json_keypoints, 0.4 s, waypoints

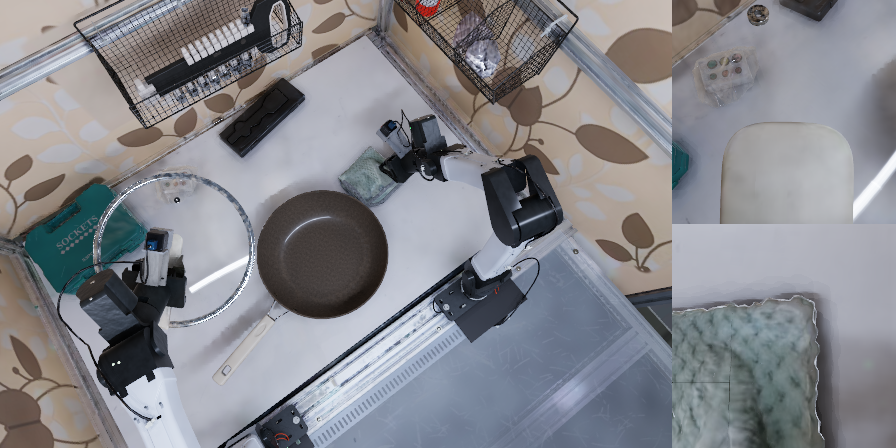R 381 -332 22, 55 21 -81, 16 -98 -14, 47. L 384 220 271, 63 -41 -65, -66 -73 -18, 38. Camera 72 57 1041, 24 -16 -96, -57 -82 0
{"right": {"points": [315.8, -356.8, 119.4, 375.9, -299.4, 26.6, 386.9, -365.0, 17.4]}, "left": {"points": [308.5, 269.6, 349.1, 365.2, 198.8, 265.3, 403.7, 241.4, 275.8]}}

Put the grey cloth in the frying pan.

{"right": {"points": [316.4, -356.8, 112.0, 380.3, -322.3, 16.0, 383.6, -341.9, 13.2]}, "left": {"points": [310.4, 269.4, 351.4, 381.9, 212.9, 272.8, 395.0, 227.4, 276.8]}}
